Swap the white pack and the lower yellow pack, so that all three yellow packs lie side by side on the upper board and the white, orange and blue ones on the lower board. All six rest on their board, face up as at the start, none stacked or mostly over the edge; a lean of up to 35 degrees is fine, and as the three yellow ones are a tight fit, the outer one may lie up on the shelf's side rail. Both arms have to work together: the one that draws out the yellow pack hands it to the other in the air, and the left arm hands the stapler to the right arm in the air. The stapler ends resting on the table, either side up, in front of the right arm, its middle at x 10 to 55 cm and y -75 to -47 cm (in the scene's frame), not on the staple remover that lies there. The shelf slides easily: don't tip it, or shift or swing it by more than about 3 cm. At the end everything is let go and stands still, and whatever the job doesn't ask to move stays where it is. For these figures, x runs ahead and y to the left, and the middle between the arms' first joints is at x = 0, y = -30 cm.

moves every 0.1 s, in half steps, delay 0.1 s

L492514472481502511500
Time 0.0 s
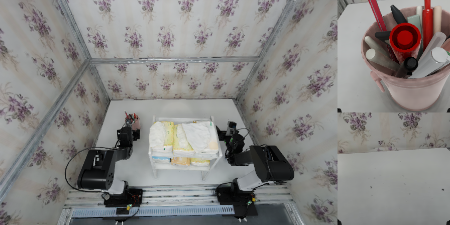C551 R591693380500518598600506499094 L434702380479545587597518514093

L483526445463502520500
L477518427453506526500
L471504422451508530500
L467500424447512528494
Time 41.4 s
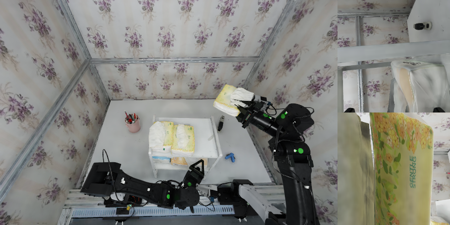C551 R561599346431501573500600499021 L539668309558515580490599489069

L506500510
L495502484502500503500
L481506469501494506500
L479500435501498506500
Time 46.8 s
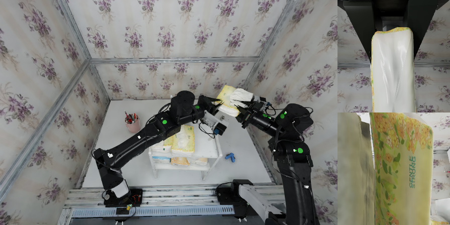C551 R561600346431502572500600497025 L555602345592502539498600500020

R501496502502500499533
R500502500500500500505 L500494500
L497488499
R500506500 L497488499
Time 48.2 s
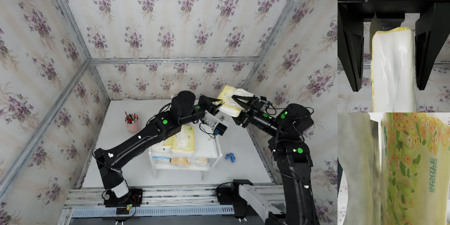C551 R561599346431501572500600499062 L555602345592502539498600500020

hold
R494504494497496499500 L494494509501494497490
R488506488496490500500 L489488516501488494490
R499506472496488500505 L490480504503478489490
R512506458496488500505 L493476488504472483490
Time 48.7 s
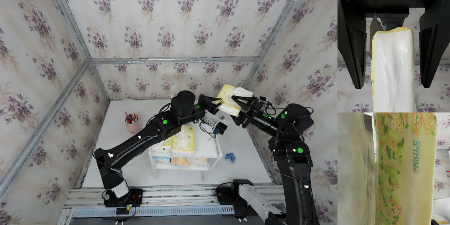C551 R560599345430501571500600499063 L555601346591501542499600500020

R539508457497500499510 L497480453506466480490
R553510456496508498507 L497484434510462478490
R567528480491524494512 L491490421510458478490
R573540500486534492509 L483492419511456477490
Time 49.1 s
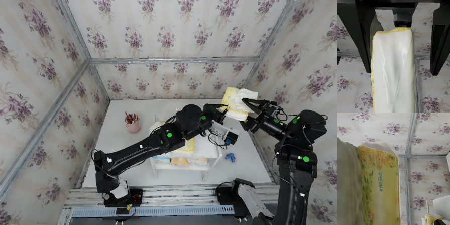C551 R570599340436501577500600499074 L558599335585492551507600503020

R573556516480540491513 L464508426505452478490
R575562520478546488509 L449520428499450479490
R563556515480540486509 L425530436492450479490
R552548513483534487505 L409540443486450481490
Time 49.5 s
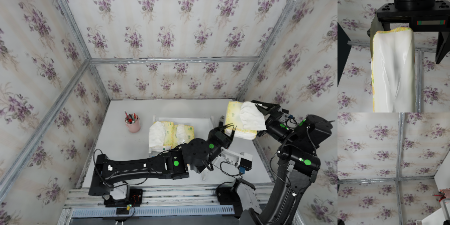C551 R582607342453510588502599490090 L558604316576484564514599507020

R534530505489522490500 L399552461481452484490
R518518503493512493500 L400558470478458488490
R510508501497508495500 L416552486481466493490
R507504500497504495500 L434544496486474497490
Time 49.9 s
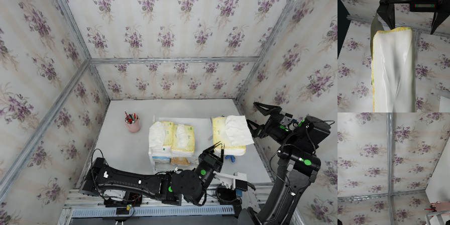C551 R587611344464517592504599484093 L545611305562485577521598502020

R504502500 L458528504492482498490
L476522507496490500490
L490516506499494503490
R500494500 L496516505
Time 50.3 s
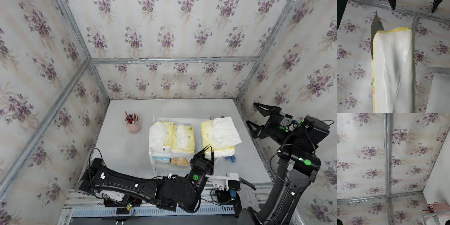C551 R587612344465519592505598482093 L539614305554487583524597500020

R500494500 L499516503501500506490
L501518502502500508490
L502514499502500508490
L502508499501502506490
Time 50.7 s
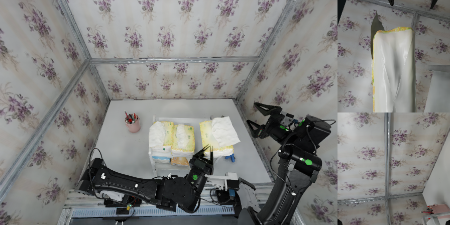C551 R587612344466519592506598483093 L538615305553487584524597500020

L502504499
hold
L503504498
L503504498
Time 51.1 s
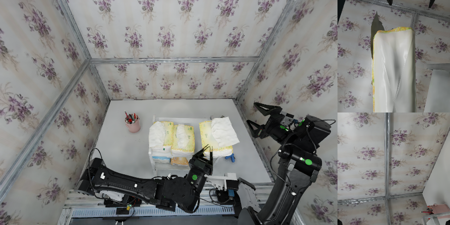C551 R587612344466519592506598482093 L538615305553488584523597500019

L503502498
hold
hold
hold
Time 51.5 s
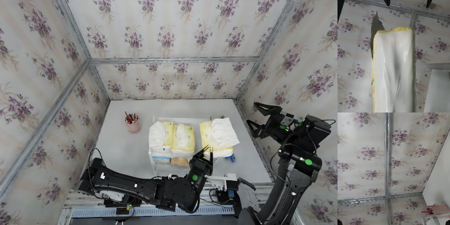C551 R587612344466519592506598482093 L538616305554488583521598500019

hold
hold
hold
L497508502500498493490
L494516501498498485490
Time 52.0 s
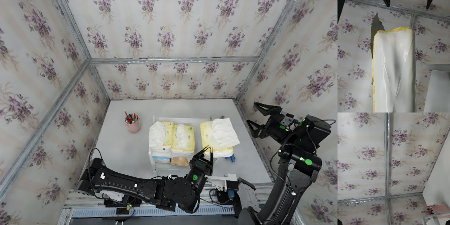C551 R587612344466519592506598482093 L539616305554488583522598500019

L494536501498498485490
L497548502499498487490
L497550502500498488490
L498548501501498490490
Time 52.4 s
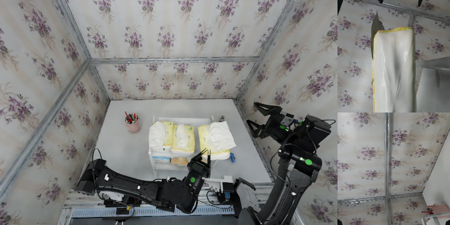C551 R587612344466519592506598482093 L538622305554487583525597499019

L502540499500498493490
L503536498
L502530499
L498530501
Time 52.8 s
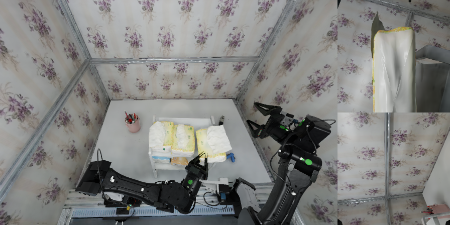C551 R587612344466519592506598482093 L537630306553485583528596499019

L499530498500498500490
L499532498501498502490
L502522499
L504516500
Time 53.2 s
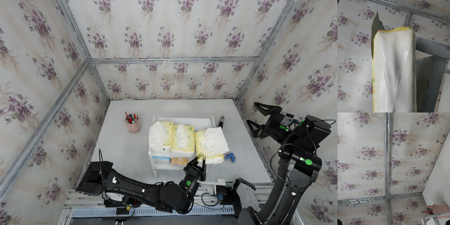C551 R587612344466519592506598482093 L536634306553485583528596499019

L506510499502498503540
L506512499502498503540
L506512499502498503530
L507524500502496511500
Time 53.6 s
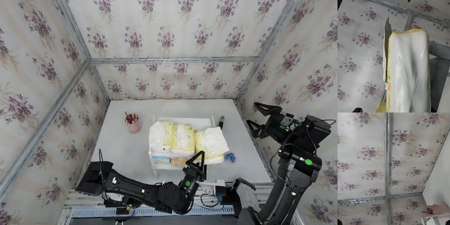C551 R587612344466519592506598482093 L536633305554483583531595499056

L506520501501496509500
L499510503
L499502503
L498502501
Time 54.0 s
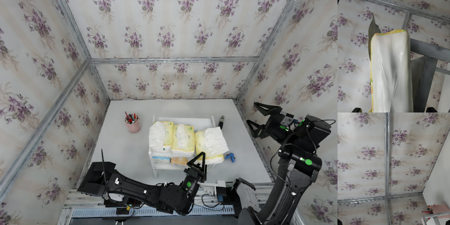C551 R587612344466519592506598482093 L537635305553485583528596500057

hold
hold
hold
hold
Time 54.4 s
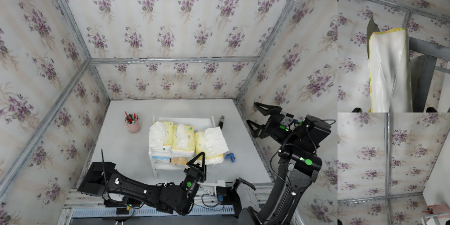C551 R587612344466519592506598482093 L536635305553485584527596500057

L502510492496502509500
L503518482491504520500
L501512476488504522500
L494490471484506517500
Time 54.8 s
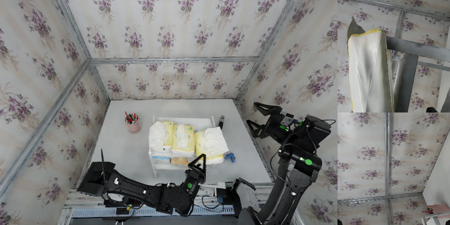C551 R587612344466519592506598482093 L537639304554490583519598499057

L494488471485506514500
L490490473485506514500
L489490474484504512500
L487486475483504510500
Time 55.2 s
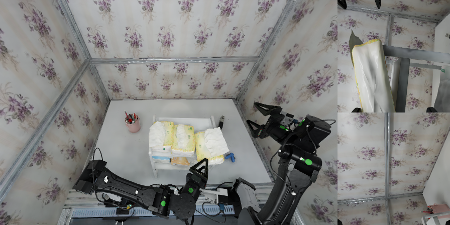C551 R587612344466519592506598482093 L538638298558501581510599492057

L485480479480502505500
L485478483478500502500
L491464489471498492500
L502458492467498485500
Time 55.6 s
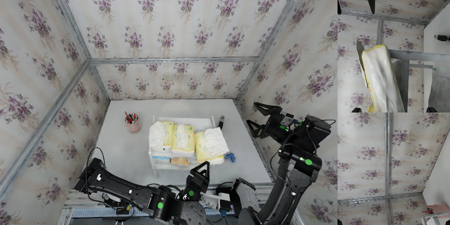C551 R587612344466519592506598482093 L537634294560510579506598483057

L513456502471498483500
L518460510473500483500
L516476530481500488500
L514488550489500493500
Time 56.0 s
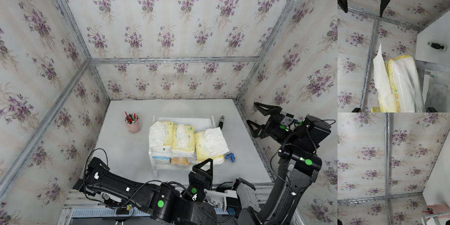C551 R587612344466519592506598482093 L539627294561516578513595470057

L512494558493500497500
L514492557
L510490555498502497500
L506490552499500494500
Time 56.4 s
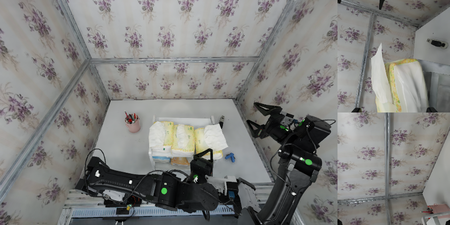C551 R587612344466519592506598482093 L540628302559519578513594468057

L504484533499500491500
L502480515499502491500
L483474496500500493500
L465472489501496497500
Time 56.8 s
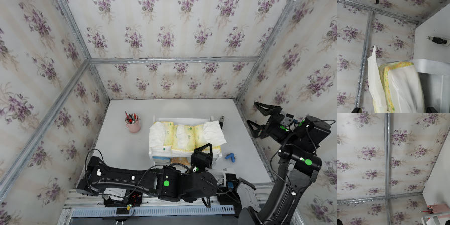C551 R587612344466519592506598482093 L542629308558521579511594468057

L445454471499498498515
L427434453496500498515
L402398459490502487518
L379380475486502481511
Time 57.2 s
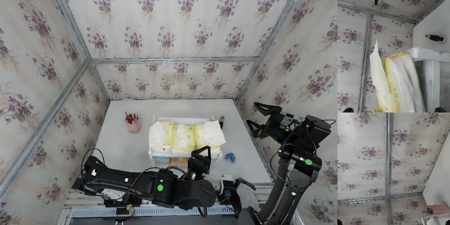C551 R587612344466519592506598482093 L537625302560523577506594467074

L372382494484500477513
L376390504482500478508
L407418505485500483507
L431442502488500488500
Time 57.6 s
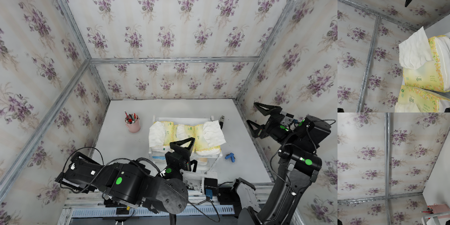C551 R587612344466519592506598482093 L520605298566521572517589459090

L460474503494498494500
L477490505
L487496506
L490494506
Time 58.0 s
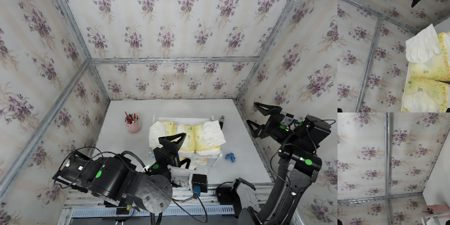C551 R587612344466519592506598482093 L515601298567522571518588456092

L490492506
L490492506500496496500
L491492505
L490492504
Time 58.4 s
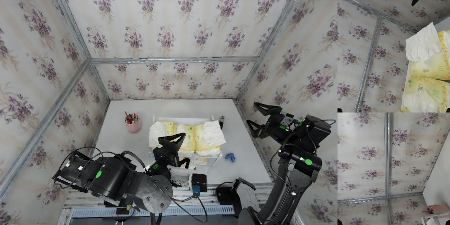C551 R587612344466519592506598482093 L514601298567522571518588456092

L492492502
L494494501
L497494502
L498494501
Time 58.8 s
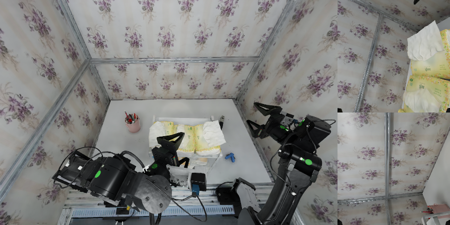C551 R587612344466519592506598482093 L514601298566521572519588456092

L500496500
hold
hold
hold
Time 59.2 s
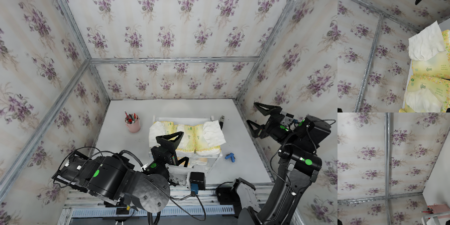C551 R587612344466519592506598482093 L513600299566521572520587456092

hold
hold
hold
hold
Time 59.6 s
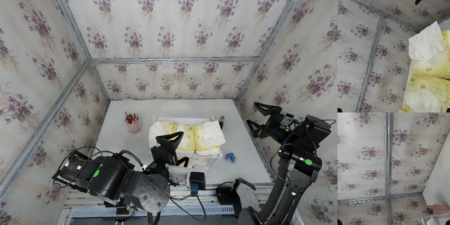C551 R587612344466519592506598482093 L513600299566521572520587456092

hold
hold
hold
hold
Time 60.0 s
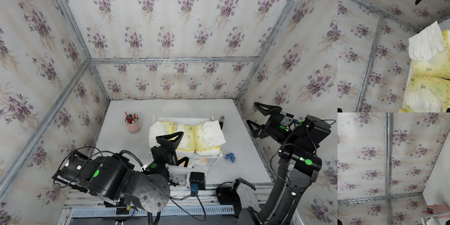C551 R587612344466519592506598482093 L513600299566521572520587456092

hold
hold
hold
hold
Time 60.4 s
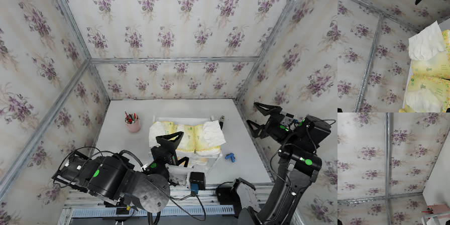C551 R587612344466519592506598482093 L513600299566521572520587456092

done
